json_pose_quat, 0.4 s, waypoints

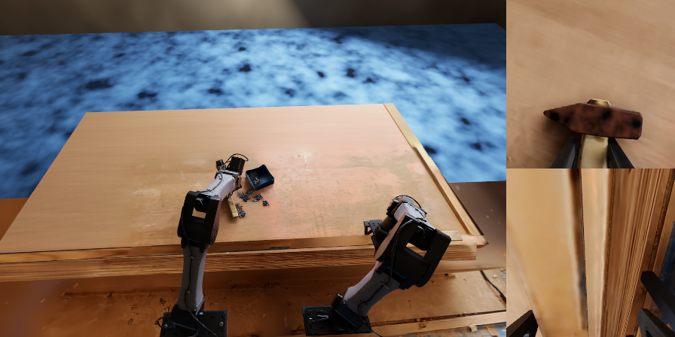R 234 -429 15, -5 3 -100, -100 0 5, 88. L 525 149 15, 47 26 -84, 43 -90 -5, 27. Camera -68 36 888, 62 -2 -78, -4 -100 -1
{"right": {"position": [0.234, -0.429, 0.015], "rotation": [0.004, 0.707, -0.706, -0.029], "gripper": 0.088}, "left": {"position": [0.525, 0.149, 0.015], "rotation": [0.082, -0.939, -0.203, -0.266], "gripper": 0.027}}

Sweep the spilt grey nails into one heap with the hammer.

{"left": {"position": [0.541, 0.110, 0.034], "rotation": [0.073, -0.929, -0.221, -0.287], "gripper": 0.010}}
